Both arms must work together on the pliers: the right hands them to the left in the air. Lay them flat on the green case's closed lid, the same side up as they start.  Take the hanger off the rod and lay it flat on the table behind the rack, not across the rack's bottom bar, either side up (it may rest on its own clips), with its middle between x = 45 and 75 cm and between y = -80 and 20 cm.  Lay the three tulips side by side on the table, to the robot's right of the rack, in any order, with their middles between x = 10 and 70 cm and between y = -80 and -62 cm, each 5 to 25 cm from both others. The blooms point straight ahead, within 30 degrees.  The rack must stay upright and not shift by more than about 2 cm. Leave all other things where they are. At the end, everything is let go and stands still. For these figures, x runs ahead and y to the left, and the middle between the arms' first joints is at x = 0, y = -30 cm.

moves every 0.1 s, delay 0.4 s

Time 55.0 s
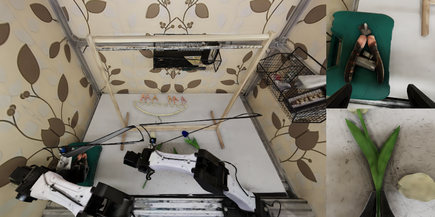C551 R485698322510587548599496485005 L402668298495586551599500510084

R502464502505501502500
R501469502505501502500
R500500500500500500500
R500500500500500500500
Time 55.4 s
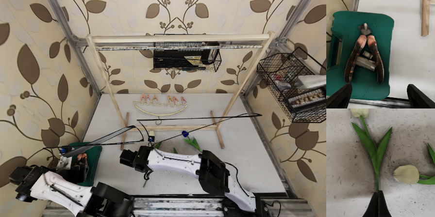C551 R484689320510588546599496485000 L402668298495586551599500510084

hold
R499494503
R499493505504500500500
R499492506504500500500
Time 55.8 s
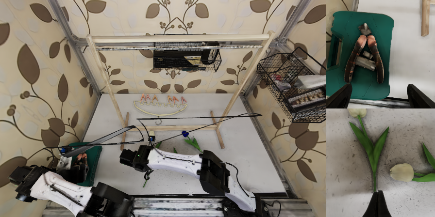C551 R485688319512589544599494486000 L402668298495586551599500510084

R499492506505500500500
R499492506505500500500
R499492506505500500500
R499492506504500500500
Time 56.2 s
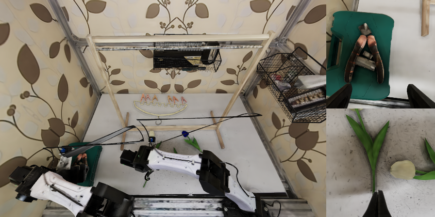C551 R485690318512590542599494486000 L402668298495586551599500510084

R499493505504500500500
R498494504
R498493507502500500514
R498493511500500500508
R498491525500500500518
R499492538499499498511
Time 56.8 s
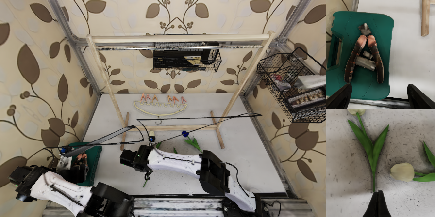C551 R485689319512589545599494485000 L402668298495586551599500510084

R501497553502496497524
R502500559505493496517
R501506558510487496522
R493509558514482498513
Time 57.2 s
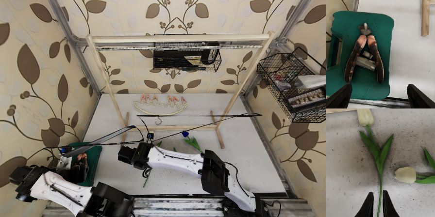C551 R482683323508588547599499486017 L402668298495586551599500510084

R489511551515481500514
R486501546515482503508
R482486539515485506508
R481476532514488508500
